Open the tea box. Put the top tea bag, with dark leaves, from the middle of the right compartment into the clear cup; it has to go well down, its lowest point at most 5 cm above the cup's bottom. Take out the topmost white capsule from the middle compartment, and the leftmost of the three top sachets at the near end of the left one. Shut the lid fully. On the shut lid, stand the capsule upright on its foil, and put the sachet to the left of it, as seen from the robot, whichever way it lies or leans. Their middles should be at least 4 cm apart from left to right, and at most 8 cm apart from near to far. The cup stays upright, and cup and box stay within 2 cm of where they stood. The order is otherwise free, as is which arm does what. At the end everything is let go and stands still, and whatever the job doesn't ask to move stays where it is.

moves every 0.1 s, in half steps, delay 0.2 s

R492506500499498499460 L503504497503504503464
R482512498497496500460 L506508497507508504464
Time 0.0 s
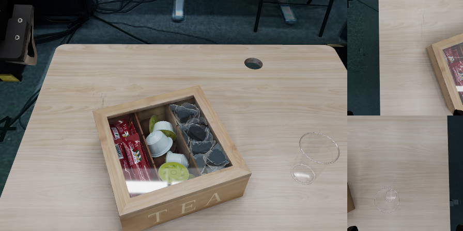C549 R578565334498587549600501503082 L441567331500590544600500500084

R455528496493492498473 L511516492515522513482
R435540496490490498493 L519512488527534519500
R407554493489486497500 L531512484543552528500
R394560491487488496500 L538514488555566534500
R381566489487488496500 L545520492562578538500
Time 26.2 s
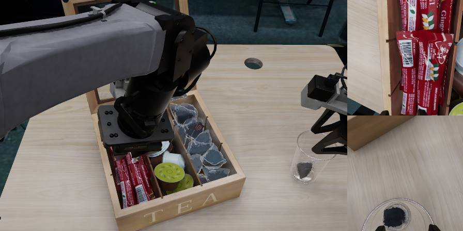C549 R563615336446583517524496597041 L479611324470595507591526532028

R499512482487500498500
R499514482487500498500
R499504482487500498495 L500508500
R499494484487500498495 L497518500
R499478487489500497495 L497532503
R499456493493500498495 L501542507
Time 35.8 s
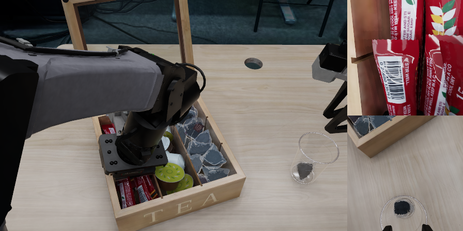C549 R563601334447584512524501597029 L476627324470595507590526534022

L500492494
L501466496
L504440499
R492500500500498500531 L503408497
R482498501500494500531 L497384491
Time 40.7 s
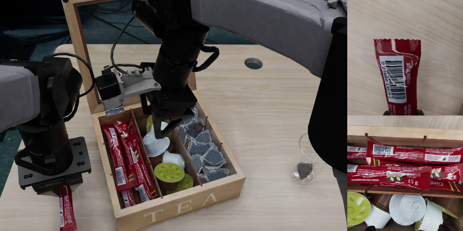C549 R490613340472595484461504592059 L451629316493600501594506535022

R486542511507504507500 L497548511
R486528517510504507500 L500530514
R488522514507504507500 L501520513
R493510510504504504500 L500514508
R497502506 L500512503
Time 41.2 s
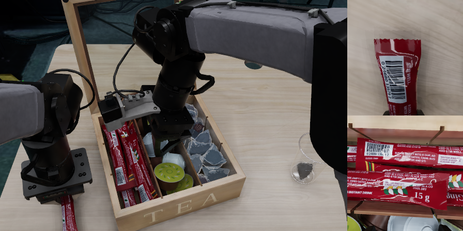C549 R489623339471594485462503593059 L451635317493600502594506535022

R491502503 L500512500
R486506503 L500512497
R487506501 L500510497496502501520
R489504503 L500504500499502501520
R494504503 L500502500499502501512
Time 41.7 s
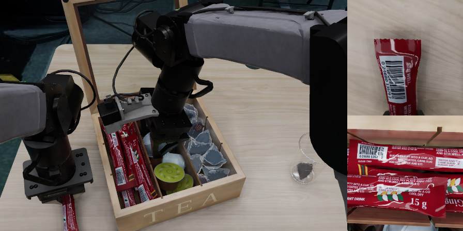C549 R488624339470594486462502593059 L451636317493600501594506534030

R496504504
R496504504
R496504504
R497506503
R497504503
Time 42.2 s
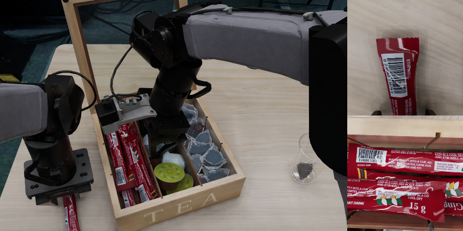C549 R488624339470594486463502593059 L451637317493600501594506534041

R499504501
R499504501
R499504501
R500504500
R500504500
R500504500
R500504500
R500504500
R500504500
R500504500
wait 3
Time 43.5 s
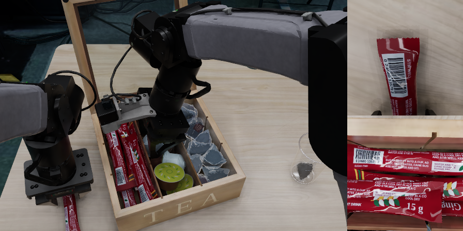C549 R488624340469594487464501593059 L451637317493600501594507534041

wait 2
R500500500500500500495 L500490500
R500500500500500500495 L500480500
R499500499500500500490 L500450500
R499500499500500500490 L500422500
R499500499500500500490 L499392501504500499500
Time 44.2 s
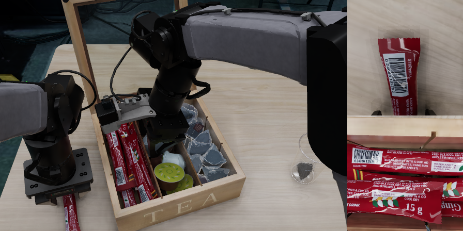C549 R488625340470594487464501593052 L451635317492600500594507534041

R500500497499498499490 L500374497506502497500
R501500496497498500490 L496382504514510489506
R501500496497498500490 L490398513523518481506
R501500496497500500495 L488422531536528468500
R501500496497500500495 L495430552550538460500
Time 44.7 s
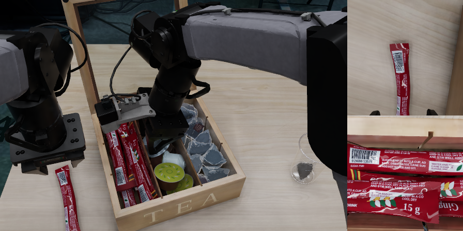C549 R487625340469594488464500593044 L448614323496599513595500531046

R501500496497500500495 L501430576563548453500
R501500496497500500505 L508422601577554450500
R501500496 L511412618589558451500
R501500496 L512404625594558451500
R501500496 L510404626597560451500
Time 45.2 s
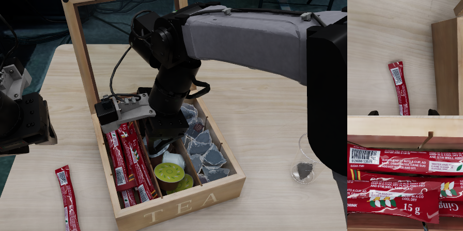C549 R487625340469594488464500593044 L443607331522591535595472513046

L508400623597558451500
R501500496 L506392619601558452500
L505384615603556451500
R501500496 L511382612600552454500
R501500496 L518382608594548456500
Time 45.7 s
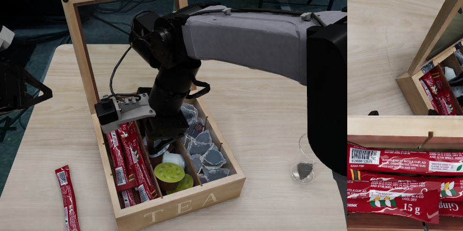C549 R487625340469594488464500593044 L440598351558557558580448471046

L528390595580540465500
L531396584566534470500
L534410561550528477500
L528426543539524482500
L519444520527518488500
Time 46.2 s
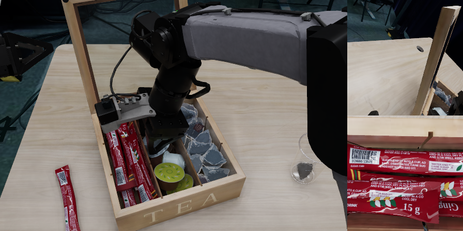C549 R487625340469594487464501593044 L441588370575521562563451440046

L517464503519516490500
L517478495511514492500
L519488490507514493500
L517492489506514494500
L517494489506514494500
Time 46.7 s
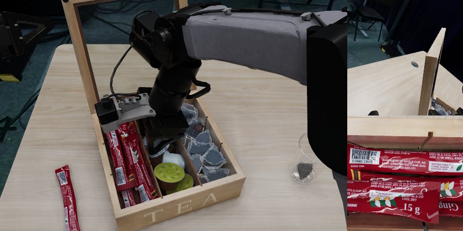C549 R487625340469594487464501593044 L442581374577513563561456434046

L516496490504512496500
L510498493503508497500
L504498496
hold
hold
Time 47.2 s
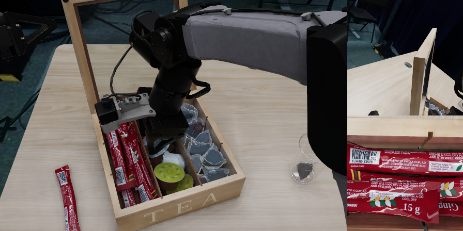C549 R487625340469594487464501593044 L444580373581509558556456429046

hold
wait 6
R500490500
R500482500
R500468500
R499458504
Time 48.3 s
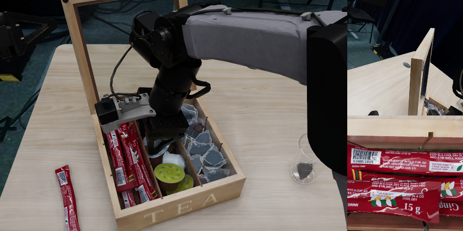C549 R488623338470594484464504593044 L444580373581509558555456429046

R494440514510500502500
R488422525514500503500
R491410531517500506500
R498408530517502506500
R528432526515502510500 L510500504
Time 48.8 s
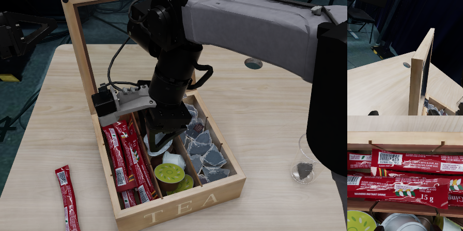C549 R488613337471594481463507593044 L444580373581509558555456429046

R555448528515502513500 L520500506
R593452533521500522500 L542496512
R625440543529502530500 L562486518
R642430546537500539500 L558476519506498503500
R639430552544496543500 L544466516510498504500
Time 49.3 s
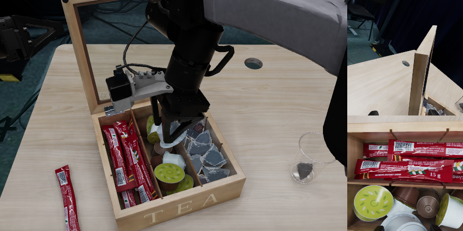C549 R505607335466591476466512593044 L451584374582511556554452431046

R635438553547492543500 L520462512513496504500
R632448550547490540500 L508460506514496503500
R617456540543488533500 L504462501514496503500
R601460527539486526500 L506464500513498504500
R569466517534484518500 L504464499513498504500
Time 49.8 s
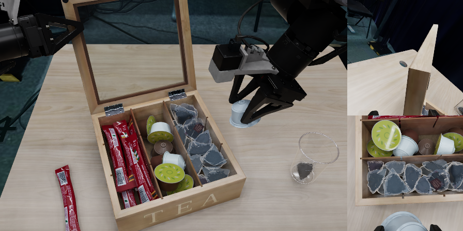C549 R532600341446583488471495596044 L454584376582511557554451432046

R545470509531486512500 L504462499514500506500
R522476509527488508500 L506464497513500504500
R515480513524492502500 L506468497513500504500
R511482514524496499500 L504476499508500503500
R512484519523498498500 L500490500
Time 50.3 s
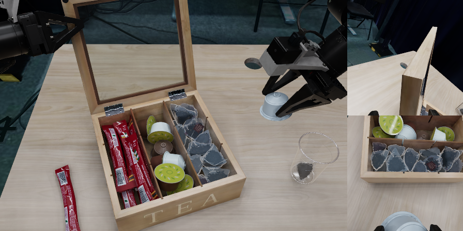C549 R540597341438578489467487593043 L455581376581510558555454430046

R514484520521500496500
R514486520521500496500
R512486519520500495500
R510488519518500496500
R507492516516500496500
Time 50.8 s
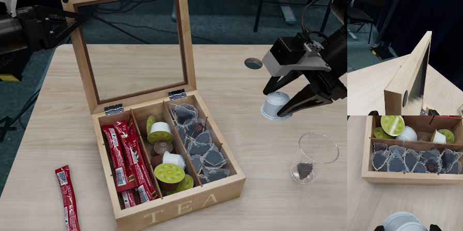C549 R541596341438578491466484593043 L455579376581509558556456429046

R507498513510500496500
R506504509
R504504504
R503504503
hold
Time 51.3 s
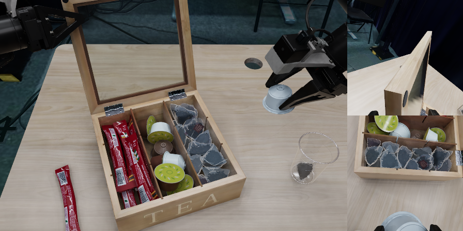C549 R542595343439579496465478591043 L455579376581509558556456429046

hold
hold
hold
L497502500499500499495
L494502500499500499495
L497500497501500501490
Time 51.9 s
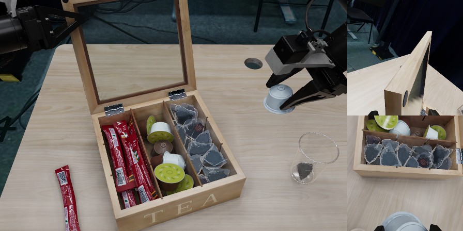C549 R542595343440580496465478591043 L455579376581509558556456429045

L502498493503500503490
L505494485508500509494
L509490475514500514500
L515482461524500522500
L519478448529500527500
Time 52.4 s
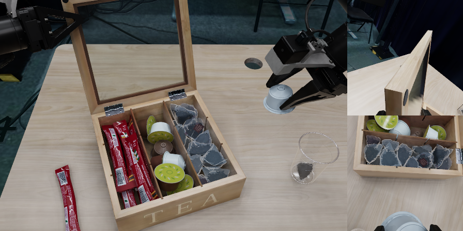C549 R542595343440580496465478591043 L455578375581510558557460428033

L525484434535502533500
L527488427537504539500
L530496416543504545500
L533502410546504548500
L539516402549506553500
